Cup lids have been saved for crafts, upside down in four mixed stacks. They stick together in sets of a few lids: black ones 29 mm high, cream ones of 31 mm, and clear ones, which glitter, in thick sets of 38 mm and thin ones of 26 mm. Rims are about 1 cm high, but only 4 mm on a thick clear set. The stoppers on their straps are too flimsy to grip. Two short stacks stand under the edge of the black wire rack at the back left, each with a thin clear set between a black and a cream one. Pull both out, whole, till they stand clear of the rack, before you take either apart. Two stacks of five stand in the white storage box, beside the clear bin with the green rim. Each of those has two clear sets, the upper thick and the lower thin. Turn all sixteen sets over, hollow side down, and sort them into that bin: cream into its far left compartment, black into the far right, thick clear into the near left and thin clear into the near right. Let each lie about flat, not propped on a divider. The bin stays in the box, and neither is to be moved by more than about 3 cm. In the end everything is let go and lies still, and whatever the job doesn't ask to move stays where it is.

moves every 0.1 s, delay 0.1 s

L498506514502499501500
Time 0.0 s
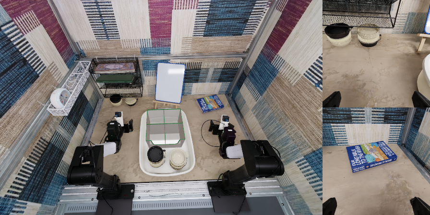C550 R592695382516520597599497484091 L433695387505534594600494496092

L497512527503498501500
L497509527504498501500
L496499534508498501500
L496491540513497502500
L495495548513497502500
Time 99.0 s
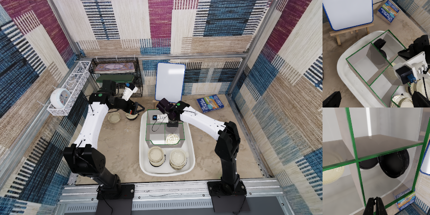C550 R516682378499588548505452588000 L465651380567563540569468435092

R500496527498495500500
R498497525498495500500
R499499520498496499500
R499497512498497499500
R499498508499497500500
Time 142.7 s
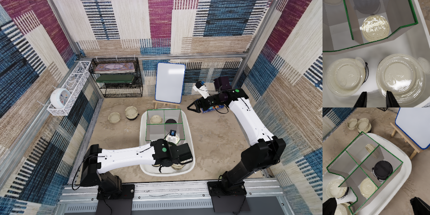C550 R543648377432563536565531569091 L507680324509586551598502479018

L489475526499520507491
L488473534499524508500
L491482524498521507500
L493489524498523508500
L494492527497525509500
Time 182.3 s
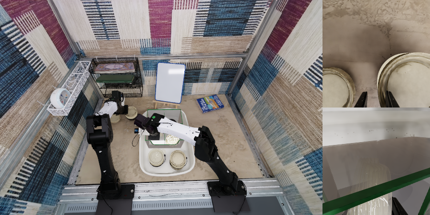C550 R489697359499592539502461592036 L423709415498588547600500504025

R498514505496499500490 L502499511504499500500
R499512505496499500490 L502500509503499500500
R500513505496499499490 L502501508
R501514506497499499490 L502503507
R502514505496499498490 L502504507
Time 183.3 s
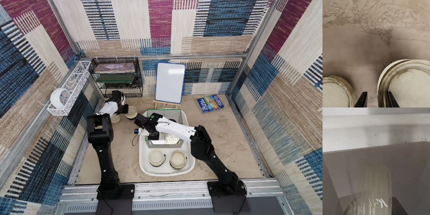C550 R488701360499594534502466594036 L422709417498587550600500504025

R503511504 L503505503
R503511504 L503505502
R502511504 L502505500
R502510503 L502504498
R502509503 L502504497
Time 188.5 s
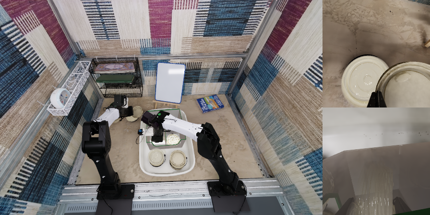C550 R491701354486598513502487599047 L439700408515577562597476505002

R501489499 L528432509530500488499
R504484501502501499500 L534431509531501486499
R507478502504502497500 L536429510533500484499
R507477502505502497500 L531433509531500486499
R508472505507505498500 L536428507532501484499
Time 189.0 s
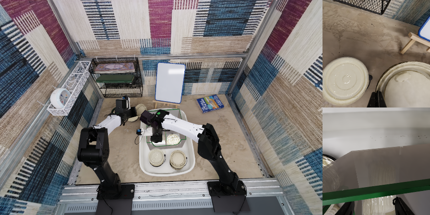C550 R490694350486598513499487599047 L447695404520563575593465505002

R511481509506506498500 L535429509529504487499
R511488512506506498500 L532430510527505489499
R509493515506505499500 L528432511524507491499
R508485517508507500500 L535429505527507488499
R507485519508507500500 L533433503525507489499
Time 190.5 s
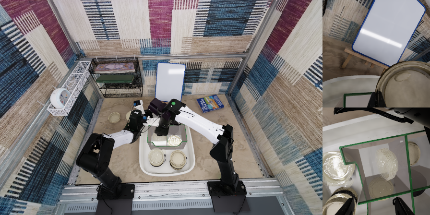C550 R498671351471594515523492597047 L483677397539516591577440478002

R515470538502517517500 L513441497523496485499
R515467540502518518500 L500448500519496488499
R513473538502516515500 L495452501516496490499
R515470540503516516500 L495457500514497492499
R515465542503517518500 L496461500512498493499
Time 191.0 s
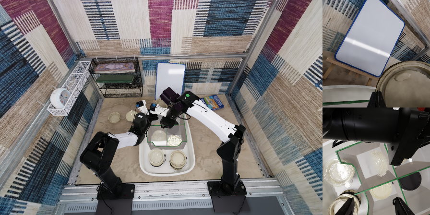C550 R503662357459590516537501593047 L488672397538505592573437473002

R513467540504515517500 L497462499512498493499
R515462544505517518540 L498464499511499493499
R516460545504517520540 L498467499510499494499
R513465542505515517527 L499473499508500496499
R515464545504517518506 L499478499506500497499
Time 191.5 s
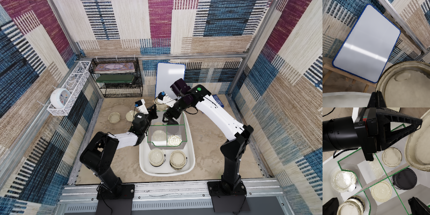C550 R509651366446582519551514585089 L487667397536497593571436471001

R515463547504518520500 L500485499504500498499
R512465552503520522500 L501492500
R510468557504522524500
R498481551505518519500 L501502501
R490493543506513514500 L501503500
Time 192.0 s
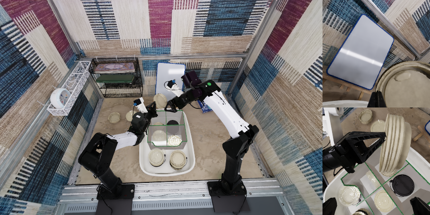C550 R511644375435572526560528575091 L487662397536492593570436468001

R487500539507510509500 L501503500
R491501536507508506500 L501503500
R492503534507507505500 L501503500
R493507534506507503500 L501503500
R494511534505507502500 L501503500
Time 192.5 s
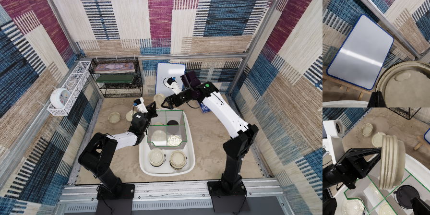C550 R507643379430565530561533572091 L487662397536492593570436468001

R494513534505507501500 L501503500
R496514534505507501500 L501503500
R497514534506507500500 L500502500
R497514534506507500500
R498513534505507500500
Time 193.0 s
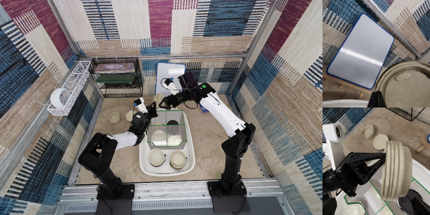C550 R503645380429564529560534573091 L487663397536493593570436468001

R501512534505508500500
R503511533505508500500
R504508532506508500500
R505508531506508500500
R505508531506508499500
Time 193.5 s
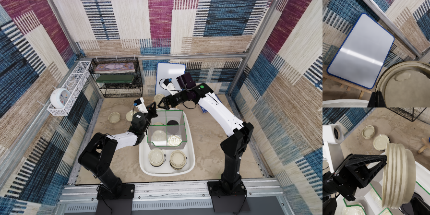C550 R502646381429564529560534572091 L487663397536493593570436468001

R504507528505507499500
R503503523505505500500
R504497516504504501500
R503492508504502502500
R500493502
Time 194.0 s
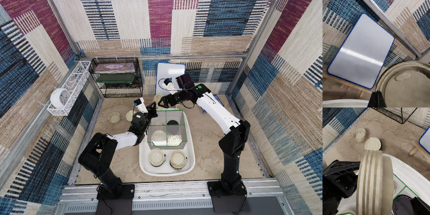C550 R503650387432565535565531570091 L487663397536493593570436468001

R499495499
R500497497
R501498496
R501498496
R501497496
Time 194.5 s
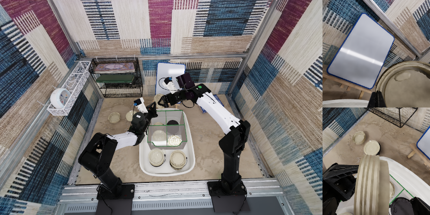C550 R503650388432564536565530570091 L487663397536493593570436468001

R500495497
R500495497
R500496497
R500496497
R500496497
R500498498
hold
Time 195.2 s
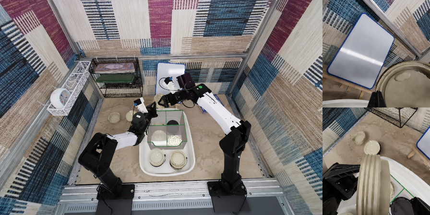C550 R503649388432563537565530570091 L487663397536493593570436468001

hold
hold
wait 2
R500501499499500499460
R500501499499500499460
R500501500500500500460
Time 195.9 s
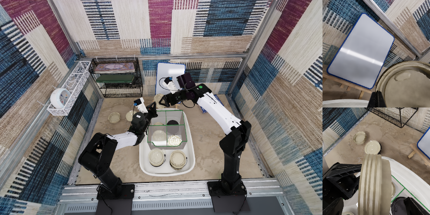C550 R503649387431563536565530570064 L487663397536493593570436468001

R500499502501500500462
R499499502501500500471
R498499501501500500485
R499499501500500500486
R499499501500500501486
R499498501 L500501500500500500520
L500501501500500500520
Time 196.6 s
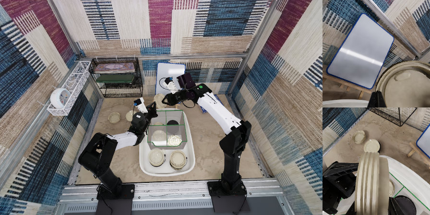C550 R503649388432564536565530569030 L487663397535493593570436468006

L500501500500500500515
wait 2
R499502501
R501503503 L496500493
R503503505 L492499486
R505505508 L485497475
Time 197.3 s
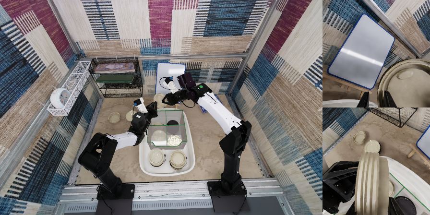C550 R503648388431563536565530570030 L486663396535493593570436469020

R507507510 L481493468
R510506510507495500490 L484491471503506506500
R511505508513490501490 L487494479505510512500
R508506503518485501490 L491498487506514518500
R506498498522482502490 L497502489505517521500
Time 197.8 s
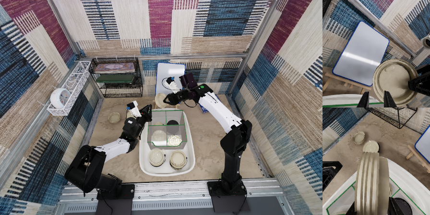C550 R506653390429562534561528574030 L478657387540489591572442461020

R502486495526480505490 L502502489505519523540
R501481494528479506490 L504499488506520523540
R500484493528480506490 L505495489507521523540
R499488493528480505490 L504491490508521522533
R498491493527480505490 L504489490509521522524
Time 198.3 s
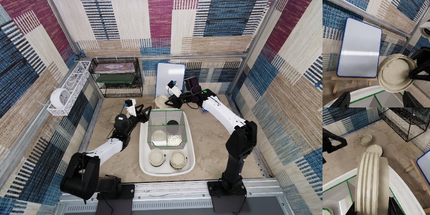C550 R508653388419550532542512590029 L475656385557494582575462446076

R497491493527480505490 L504491490508521522508
R498491492527480505490 L505492490508521522500
R498491491527480505490 L504493490507521522500
R497491490527480505490 L503495490507521522500
R496491490527480505490 L503497490506521522500
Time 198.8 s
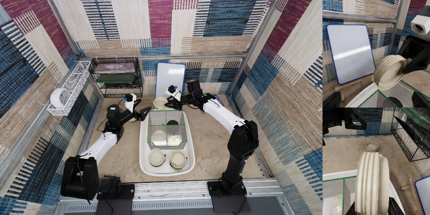C550 R507654387410537523520488597029 L474649385573502568568489427092

R495495491526480504490 L503501491506520522500
R494499492525480504490 L503506492504520522500
R496504495517486502490 L502510493503520521500
R498508498510491501490 L502510493502519521500
R500509501504496500490 L502511492502519521500
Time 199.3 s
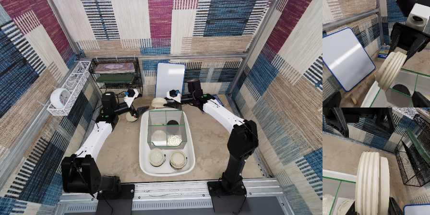C550 R505651384404526511500461592029 L474641386584516551548519414092

R501509501 L503511491502519521500
R501509502 L504513491502519521500
R502510503 L505515490501519520500
R502511503 L509519490500519520500
R501510502 L513521490500519520500
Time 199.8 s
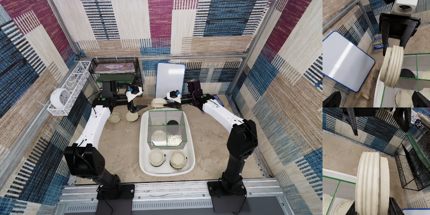C550 R505651384404526510499458591029 L475638388586532539526538411092

R501507500 L520526492498514516500
R500504499 L522529493496510511500
L520528495495505507500
L513521499495502504500
L510520502495501503500
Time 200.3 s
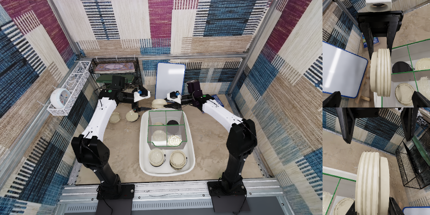C550 R505653385404526510499459591029 L484642387585544527506544411092

L509519504495500502500
L511520504494500501500
L511519504494500500500
L510518504493499500500
L509517504494499500500
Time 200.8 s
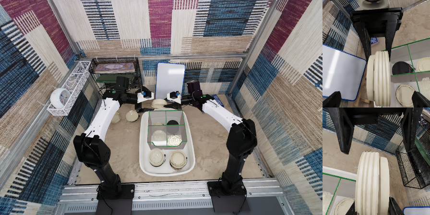C550 R505653385404526510499460591029 L487644387585546527504545411092

L509517503494499500500
L508516503493499500500
L506514502493499500500
L504513501493500500500
L502512501494500500500
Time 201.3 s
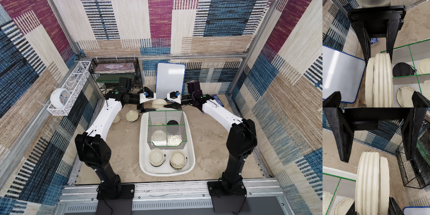C550 R505653385404526510499460591029 L489646388585546527504545411092

L502511500494500500500
L502511500494500500500
L502510500494500500500
L502509499494500500500
L502506498496500500500
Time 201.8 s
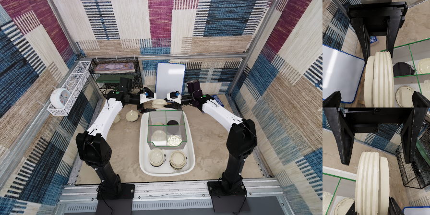C550 R505653385404526510499460591029 L489649389584547526504543410092

L501502497
L501500498
hold
hold
hold
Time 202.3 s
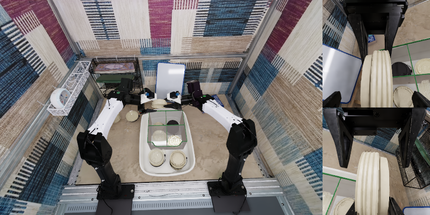C550 R505653385404526510499460591029 L490649389584548525504541409092

L500499499500500499460
L500499499500500499460
L500499499500500499460
L500498499500500499468
L500498500501500499477
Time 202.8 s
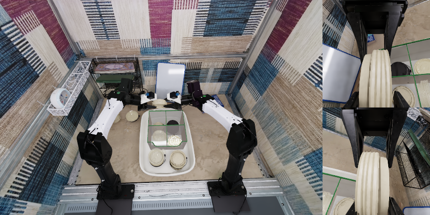C550 R505653385404526510498460591029 L490650389584548525505540408037

L500498499501501500492
L500498499501501500492
L500497499501501500493
L500497499
R500499501501500500527 L500497499
R500499500501500500527 L500497499
R500499500501500500520 L500497500
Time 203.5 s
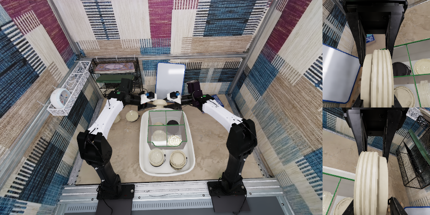C550 R505653385404526510498460591054 L490650388584548524505539408029

L500497501
L500497501
L500498501
R508497499 L498498500
R515495499 L496497500
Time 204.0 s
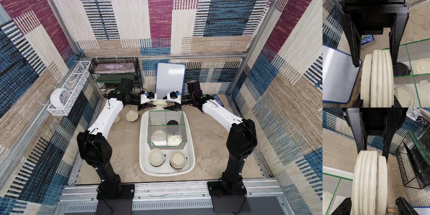C550 R505653385404526510498459591055 L490650388584548524504540408029

R528491496 L493495498
R538487493 L490494497
R542484489493504500538 L489497498500496507490
R541484485487508499538 L490499499500492514490
R535489482481511498521 L494505500501489521490
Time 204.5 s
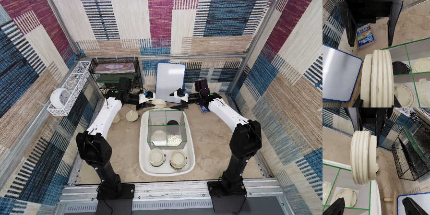C550 R516651387405527515503460591081 L488647388584549525504540409029

R531494484477514498500 L496511502500486525490
R528500486474516497500 L497518503500485528490
R527504489473518496500 L495521506499483529490
R527505491473520496500 L493525509499481529490
R527506491473520496500 L493530512498480529490
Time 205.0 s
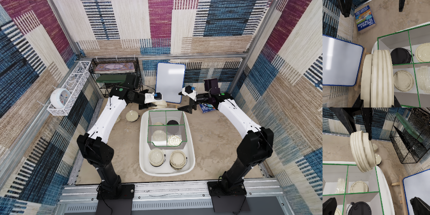C550 R527647382409534524519482597091 L491647386563569536501546411029

R527506492473521496500 L492536513498479530490
R526506492474521496500 L492535514499479530490
R525505491474521496500 L491535513500479530490
R525503491474521496500 L490533513501479530490
R523500492478519496500 L488532511501481527490
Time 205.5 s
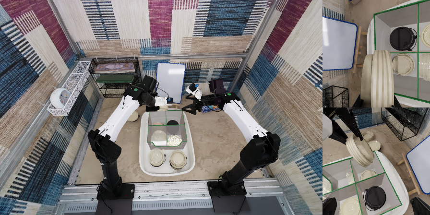C550 R534649380417546531538506592091 L494656388535584543499545411029

R520497493482517497500 L487529510501483522490
R517496493485514497500 L485525509502485518490
R514495492488512498500 L487519508502487515490
R512493494491509498500 L489515507503490512490
R512495494491509498500 L492512506502492509490
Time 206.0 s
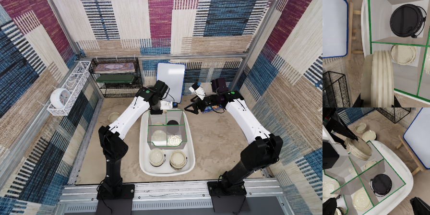C550 R539650379424556534553522582091 L493664389510588546501546411029

R513494494491510498500 L492509506502494507490
R514496494489511498500 L493509505501494505490
R515497494488512498500 L494509505500495505490
R512495495491509499500 L494509505500495505490
R509496496494507499500 L495509505500496504490
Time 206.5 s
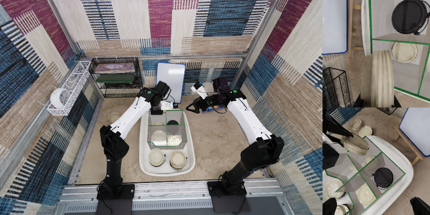C550 R542649378429561535561529573091 L493664389506588547501547412029

R506496496497504499500 L495507504501497504490
R505496497498503499500 L497504502501498502490
R504496497499503499500 L498503501
R504495498 L500503500
R504495498
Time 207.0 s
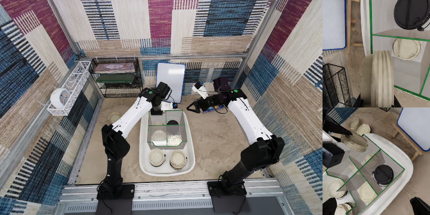C550 R542650378430563535563531571091 L491666390502588547503547412029

R503494498
R502495498
R501496499
hold
hold
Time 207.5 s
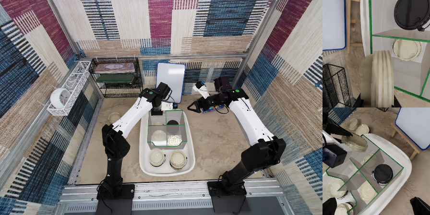C550 R543648377431563536565530570091 L491667390502588547503547412029

hold
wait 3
L499513500499500500490
L499527501498499500490
L498538502498499501490
L499535506500499499490
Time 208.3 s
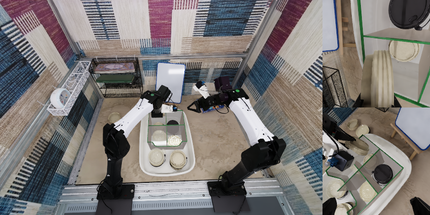C550 R543648377431563536565530570091 L491677389499591543501543409029

L501523509502499497490
L502517510503499496490
L501513511503498497490
L499515509502498498490
L498514508
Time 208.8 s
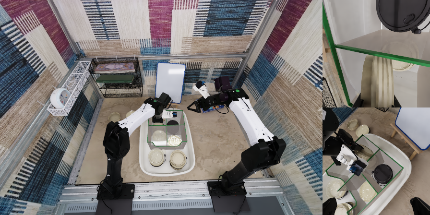C550 R543648377431563536565530570091 L491687390499591542501542409029

L498513506
L497512506
L498510506
L497510506500498499490
L497510505
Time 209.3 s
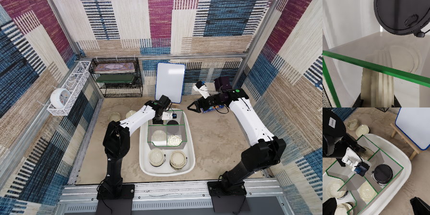C550 R543648377431563536565530570091 L491692391499590543502543410029

L497511505
L497514504
L497512503
L497510503
L497508503
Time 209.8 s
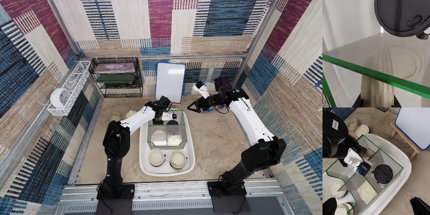C550 R543648377431563536565530570091 L491693391500590544502544410029

L496508503
L496508502
L496508502497499501490
L497507501
L499505500
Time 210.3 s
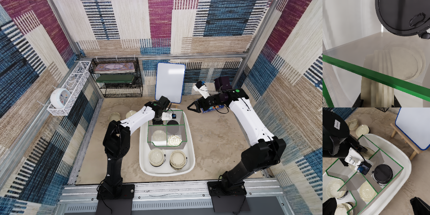C550 R543648377431563536565530570091 L491695392499590543503543410029

hold
hold
hold
hold
hold
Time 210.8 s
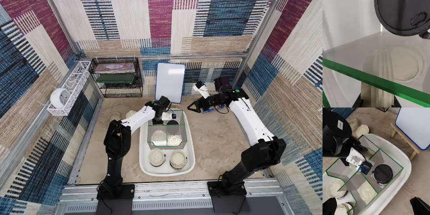C550 R543648377431563536565530570091 L491695392499590543503543410029

hold
hold
L499501499500500500514
L499501499500500500511
L500501499500500500508
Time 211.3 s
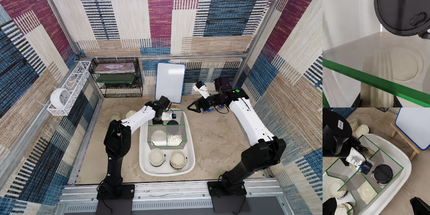C550 R543648377431563536565530570091 L491696392499591542503542409040

hold
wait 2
L500497497498500499500
L500494494496501497500
L500493491491501496500
L501491490488501496500
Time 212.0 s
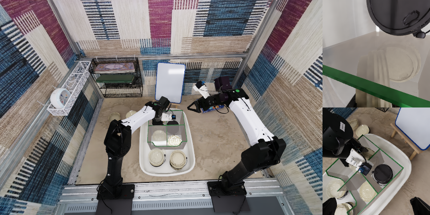C550 R543648377431563536565530570091 L490697390499592538503538408040

L502489491486501495505
L502493488484502496505
L501497485481502496506
L500497484481502496500
L500496485481502497500
